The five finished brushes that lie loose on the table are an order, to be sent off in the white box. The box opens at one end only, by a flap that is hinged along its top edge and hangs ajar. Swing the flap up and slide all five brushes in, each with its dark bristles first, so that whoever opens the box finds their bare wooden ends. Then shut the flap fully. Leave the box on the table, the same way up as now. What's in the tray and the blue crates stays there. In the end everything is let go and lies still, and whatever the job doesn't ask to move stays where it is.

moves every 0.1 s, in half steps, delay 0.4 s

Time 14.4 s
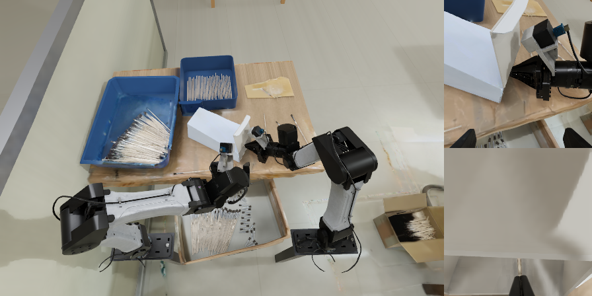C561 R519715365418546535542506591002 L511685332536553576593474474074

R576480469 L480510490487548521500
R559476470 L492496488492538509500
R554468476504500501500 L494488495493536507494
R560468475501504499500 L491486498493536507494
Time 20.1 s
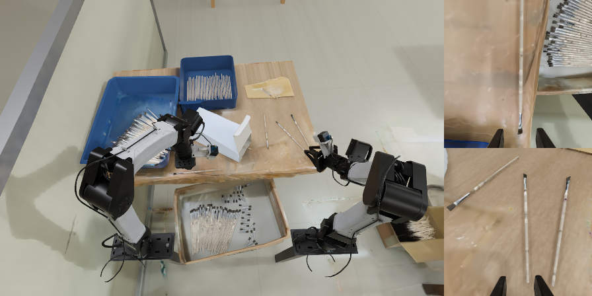C561 R579714359445553565579506562025 L465708336503600498512498401029

R494534489487504502500
R492544476482504502500
R493546472479504503500
R493548469479504503500
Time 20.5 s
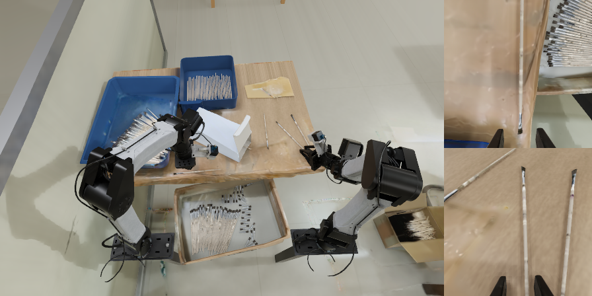C561 R577719363446553566579505561025 L465708336503600498512498401029

R491548468476504503475
R491550468476504503475
R492550466475504501491
R495552466475506501500
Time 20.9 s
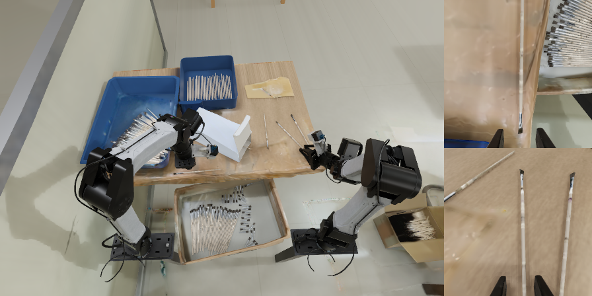C561 R577719364446552567579505561025 L465708336503600498512498401029

R501508484489504498500
R507462504501504496500
R491450486503492497499
R471444469504480498499
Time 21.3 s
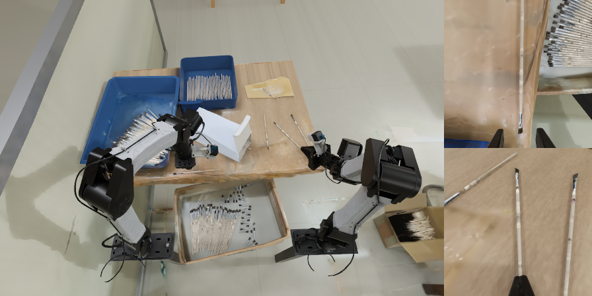C561 R576719364445551566579505561002 L465708336503600498512498401029

R449462449501466501499
R435478434497458506499
R432494429498454509499
R432500429498456509499
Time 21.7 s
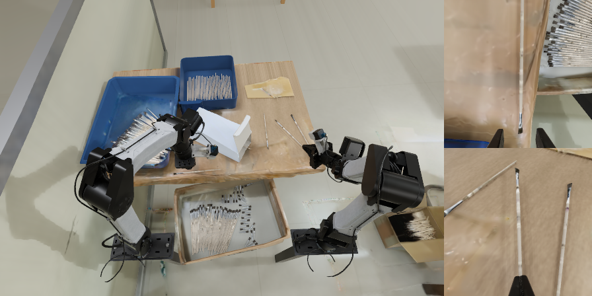C561 R576713363446550567579502562002 L465708336503600498512498401029

R438504434498460509499
R453504450497472506499
R458506454497476506499
R459506458497478506499
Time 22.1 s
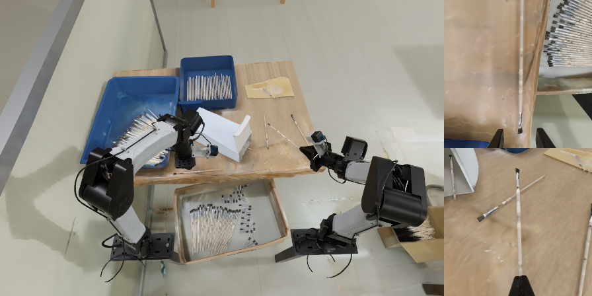C561 R570708356435548559567501574002 L465708336503600498512498401029

R461506460497480506499
R465504464497482506499
R470504465497484506499
R471504469496484504499
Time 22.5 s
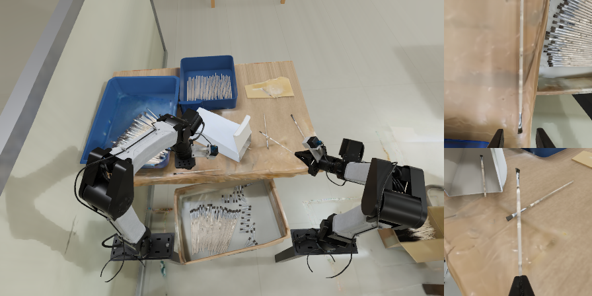C561 R565708351427547550557501582002 L465708336503600498512498401029

R471504469496484504499
R470504468496484504499
R476502473496488504499
R480502477496490504499
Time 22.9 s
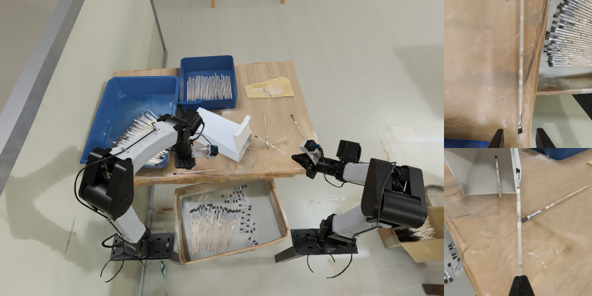C561 R562709348424545546552501585002 L465708336503600498512498401029

R483502480496492504499
R485502481496494504499
R486502482496494504499
R486504482495494503499
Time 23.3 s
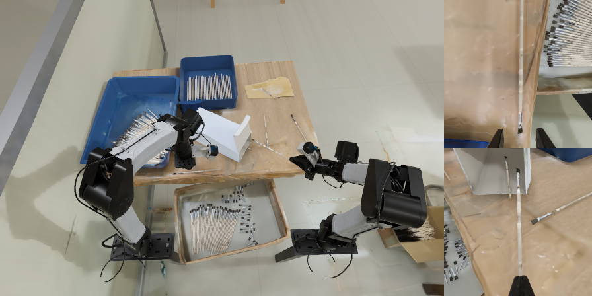C561 R560709346422545543548501588002 L465708336503600498512498401029

R489502485495496503499
R491502489
R495500493
hold
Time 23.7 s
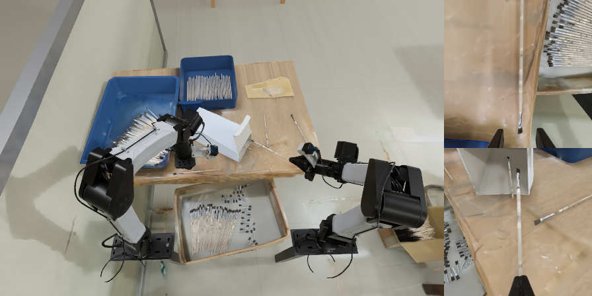C561 R560709345421545542547501588002 L465708336503600498512498401029

hold
hold
hold
R477504520
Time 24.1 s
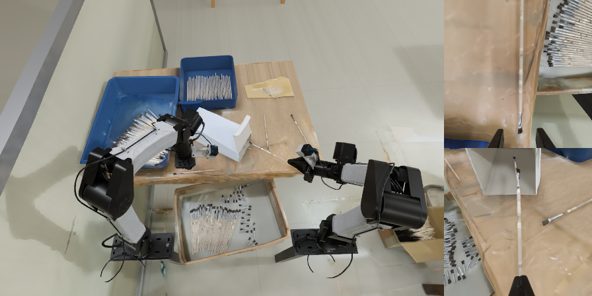C561 R558709343420545539545503589002 L465708336503600498512498401029

R452508535
R435512552
R438518566500508497499
R445514577503514497499
R447508584505516497499
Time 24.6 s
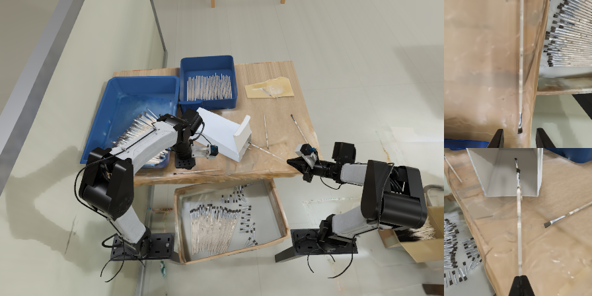C561 R556709343418544538543503590002 L465708336503600498512498401029

R444500592511516497499
R440496594513516498499
R447498587511516497499
R445498582510516498499
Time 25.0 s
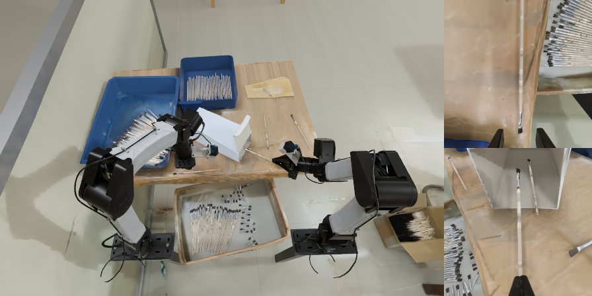C561 R543713347417545532539508592002 L465708336503600498512498401029

R442500580510516498499
R454500569508514500499
R455500565507514498499
R457500566507514498499
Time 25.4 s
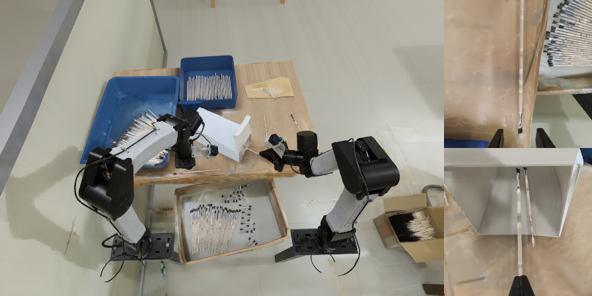C561 R531714355417545532540507592002 L465708336503600498512498401029

R469498556508512500499
R485500543508512500499
R503500532507512498499
R506500529507512498499
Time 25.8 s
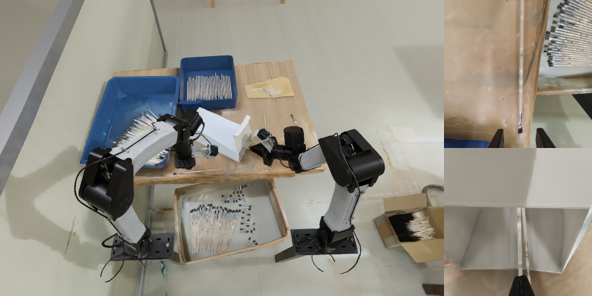C561 R522715362418546534541506591002 L465708336503600498512498401029

R504500528507510498514
R503500527507510498512
R529492510506508500510
R553484489506504500500
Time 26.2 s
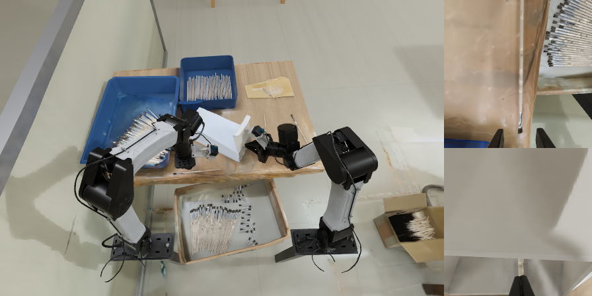C561 R519715365418546535542506591002 L465708336503600498512498401029

R575480468
R559478470
R554468476504506501500
R560468478501514499500
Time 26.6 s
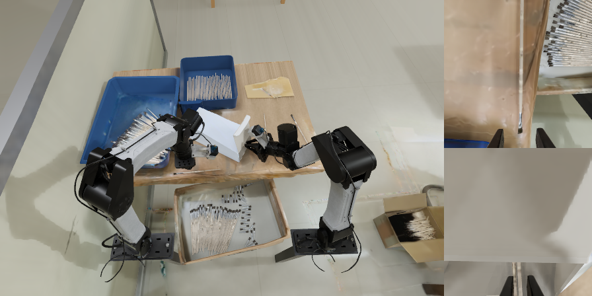C561 R520716366420546538545505589013 L465708336503600498512498401029

R570470476499520499500
R583468486497526497505
R584472487496530496505
R581480484491530498500
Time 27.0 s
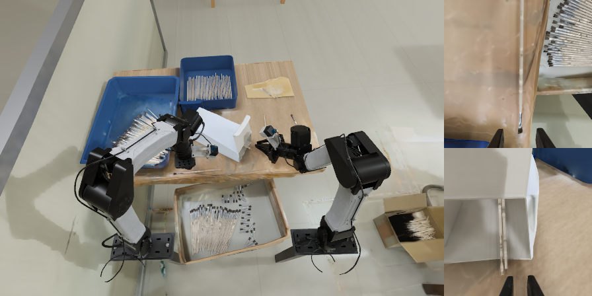C561 R530713364422545543550503587014 L465708336503600498512498401029

R585486483490532496500
R590492481489534498500
R582498480489530498500
R584506478489532498505
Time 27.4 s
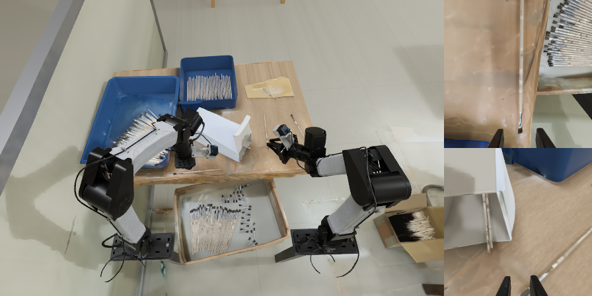C561 R542706363429544554561501579018 L465708336503600498512498401029

R585514480489532498505
R581520479489530498500
R582524480489532498500
R580526480491530498500
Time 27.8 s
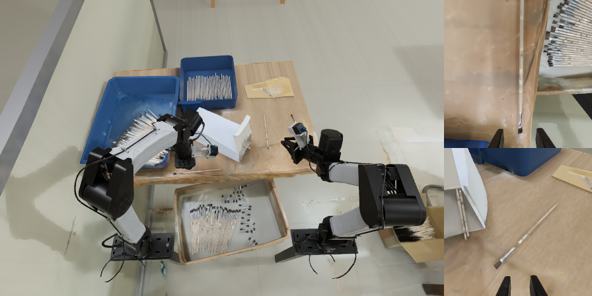C561 R555702363439546565573501568019 L465708336503600498512498401029

R577526480491530498500
R553518483494520497500
R543512488499516499507
R540510488499514499507
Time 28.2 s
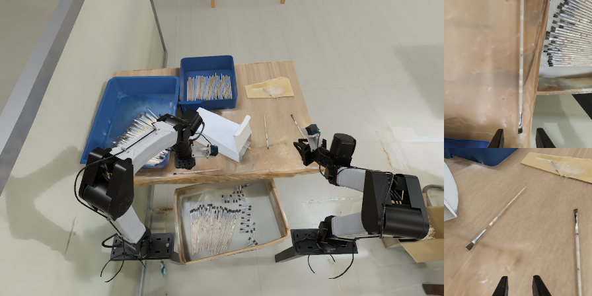C561 R569704362451549573584502555022 L465708336503600498512498401029

R542510486499516499500
R536510490499514499500
R528508490499512499500
R525508490499510499500
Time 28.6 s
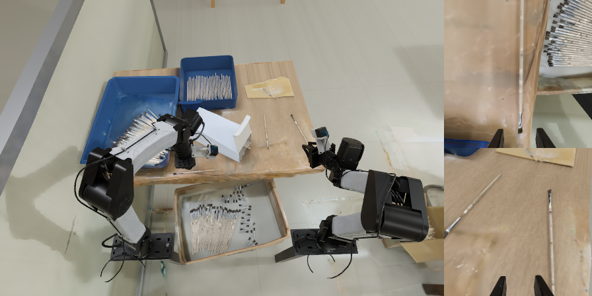C561 R577707361460551576590503544027 L465708336503600498512498401029

R522508490499508499500
R523510489499508499500
R522510490499508499500
R518512489499508499500
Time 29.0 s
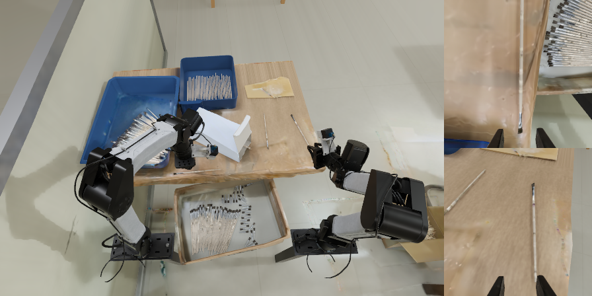C561 R583707361466552578592503538029 L465708336503600498512498401029

R512512489
R507510490
R505508491
R505508491
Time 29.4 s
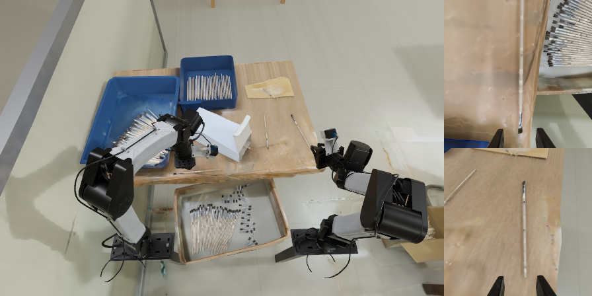C561 R586708361469552580594503535029 L465708336503600498512498401029

R505508491
R504506493
R501502496
hold
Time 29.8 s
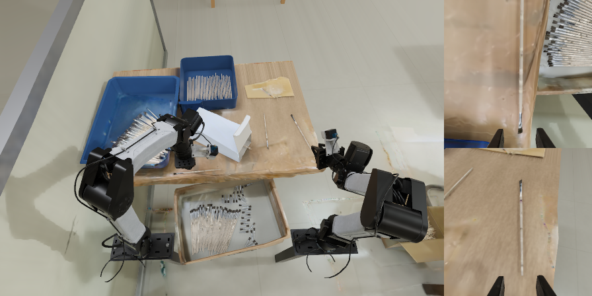C561 R586708361470552580594502534029 L465708336503600498512498401029

hold
hold
hold
R495512520 L506524500500502500495
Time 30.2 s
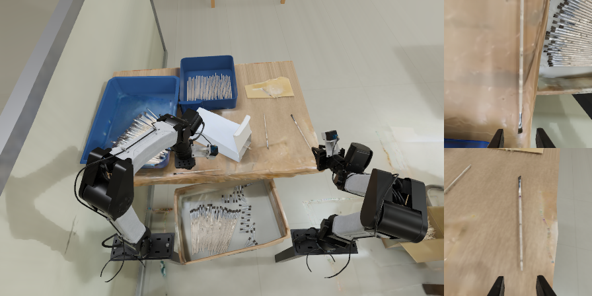C561 R587709360471553580594503533029 L465708336503600498512498401029

R491524537 L511546499500502500495
R488536556 L515566498
R485528570 L520578502
R495510568513500498500 L522570509
R500502554515500498500 L522558514504500498500
R500510524506500500500 L515542511504500498500
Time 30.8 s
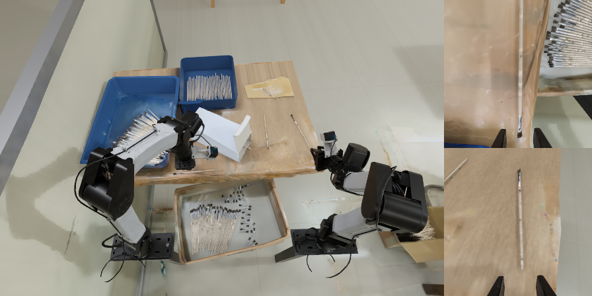C561 R586714361471555578595505532029 L465711336503600499512498401025

R494526500496500502500 L508536500499500501500
R491536486487500502500 L502536489493500505500
R487546478482498502500 L499536483490500505500
R487548472480498504493 L495538479489502506500
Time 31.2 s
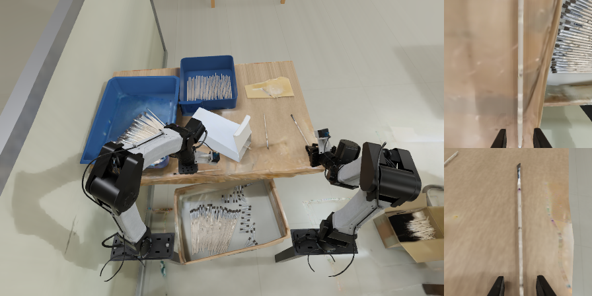C561 R585719368471554579594504532029 L466720336504600499511498401025

R486550471478498504493 L494538476488502508500
R487550470478500504474 L491540474485502508500
R488552468476500503478 L490544469484502509500
R491552468476500503493 L490546469484502509500
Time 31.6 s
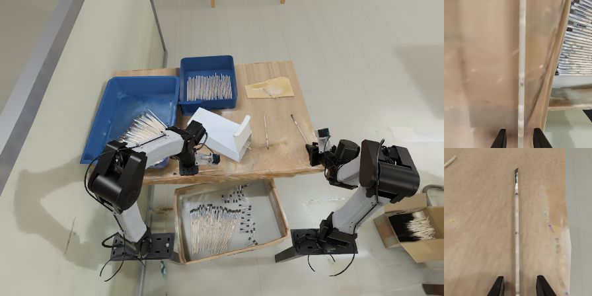C561 R585719369471552580595503532028 L466723336503600498512498401025

R491554468476502503500 L488546468484502509500
R493526478483500501500 L488548468484502509475
R498496487490500499500 L488548468484502509475
R500470497497500497499 L488546460479502508491
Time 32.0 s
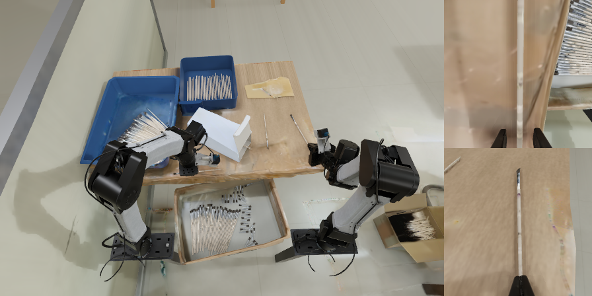C561 R584719369469552580594504534002 L466723336503600498512498401024

R500466503501500499499 L489544461481502510500
R482466490503486500499 L488546462481500510500
R464472471501472501499 L488546460479502508500
R451474459500462503499 L493518472486502506498
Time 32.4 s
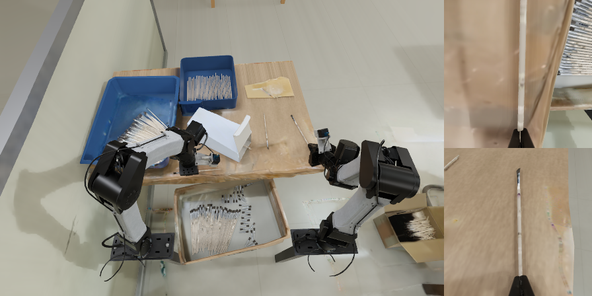C561 R585718368470553579594504533002 L466723336503600499512499401003

R447480455500458503499 L499492483492502503498
R445492451497458503499 L505466494497500500498
R454502459496466504499 L507460498499502499498
R446500449497460503499 L510450504
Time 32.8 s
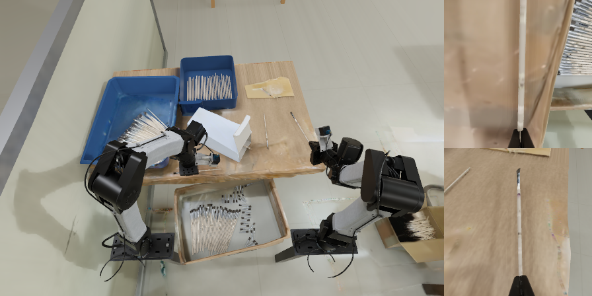C561 R583712367467551580593502537002 L466723336503600499512499401003

R437496441499452504499 L510444504
R427494432502446504499 L508458500
R422498425502442507499 L507472498
R439504440499454507499 L508484497
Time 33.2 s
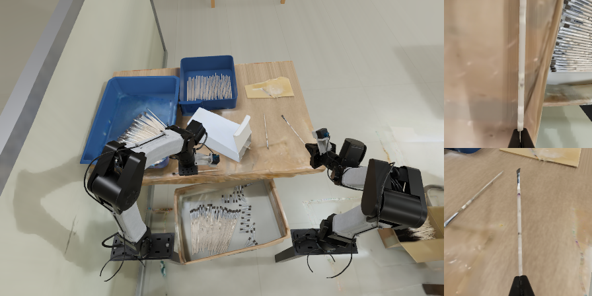C561 R577709361454550574586502552002 L465721335502600497512497401003

R443506441499456507499 L508488500
R445502445500458506499 L510488501
R446500446502460507499 L510488504
R454498459502468507499 L510490504
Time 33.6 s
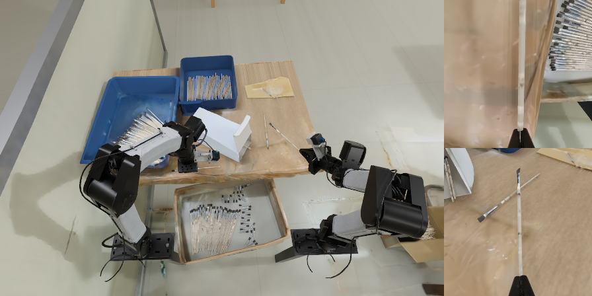C561 R570708354440548563573502568002 L465716336502600498512498401003

R460494464502470507499 L509494502
R461494465502472507499 L507496498
R463496467499474507499 L503500497
R464494471500476506499
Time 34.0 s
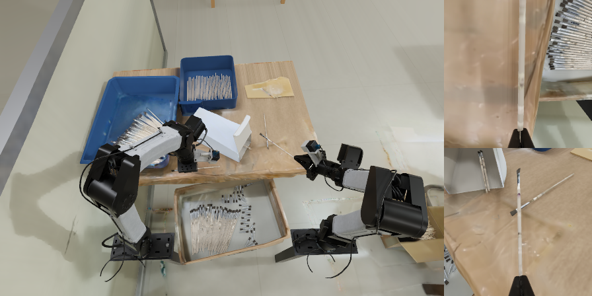C561 R564709347430548553561502579002 L466715336502600498512498401003

R469492475499478507499
R470492476502478507499
R471490479500478508499
R472490480500480508499
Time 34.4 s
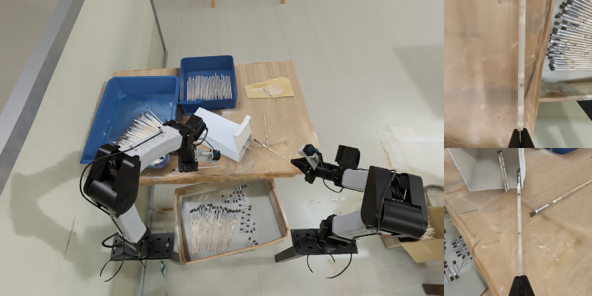C561 R561710344425547547554502584002 L466715336503600498511498401003

R476490484499484507499
R481492488499488507499
R484492491498490509499
R485492492498490509499
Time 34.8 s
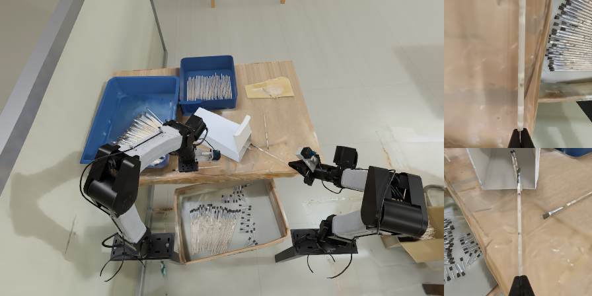C561 R559710341422547542548501588002 L466715336503600498511498401003

R485492492496490507499
R485490492497492506499
R488492495497494506499
R493496493499496504499
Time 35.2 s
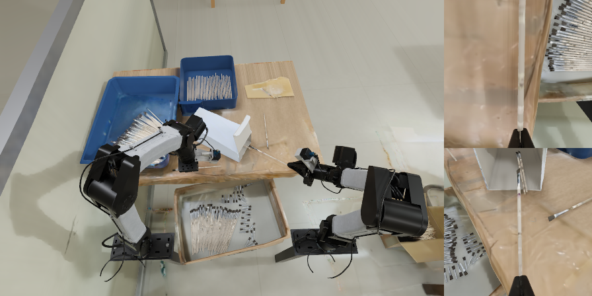C561 R558710340421546540546501589002 L467714336503600498511498401003

R496496496
hold
hold
hold
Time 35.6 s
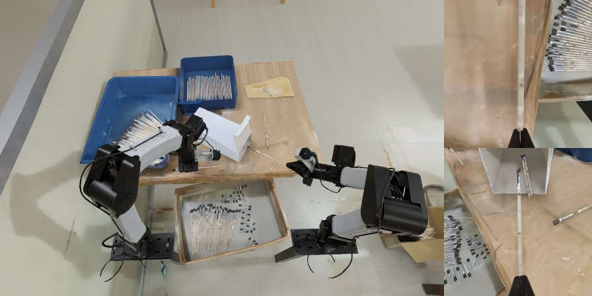C561 R556709340419545537543502590002 L467714336503600498511498401003

hold
R474504514
R448508526
R428512535500504500499
R432520543497514497499
R436518553500520497499
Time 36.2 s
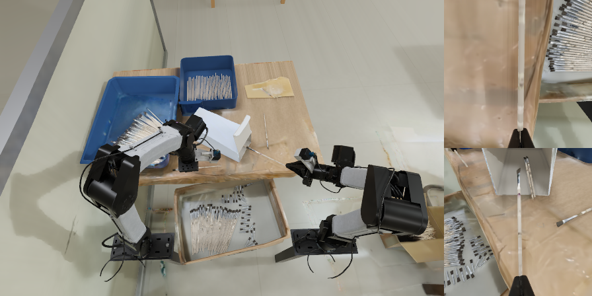C561 R555709339418544536542503591002 L467714336503600498511498401003

R440512561503522497499
R441508566504522498499
R440502573506522500499
R443494575508520500499
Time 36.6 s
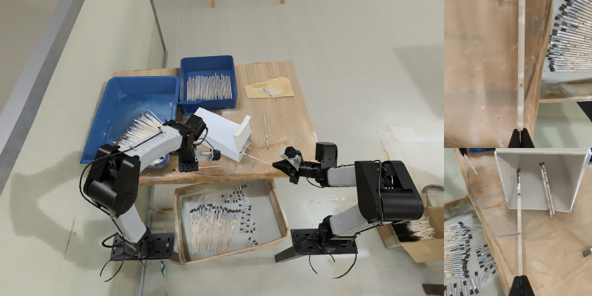C561 R542711341415544530535505593002 L467714336503600498511498401003

R442494574510520501499
R442498571508518500499
R458500559506518500499
R461500556506518500499
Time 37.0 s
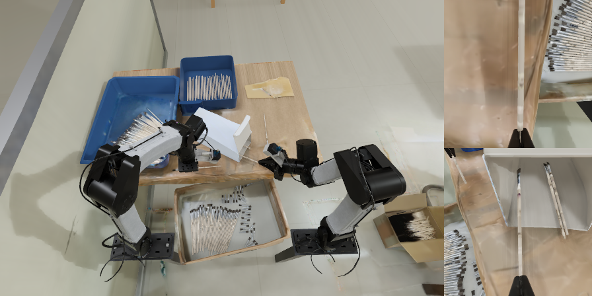C561 R529714346416546530537506593002 L467715336503600498511498401003

R461500556506516500499
R471502544506514500499
R488498535506514500499
R507498522504514501499
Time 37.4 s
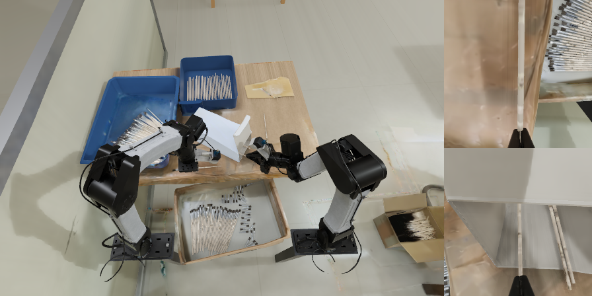C561 R519715353417546532538505592002 L467715336503600498511498401003

R510498522504512501499
R510498519506512500514
R508500518506510500512
R534494501504510501510
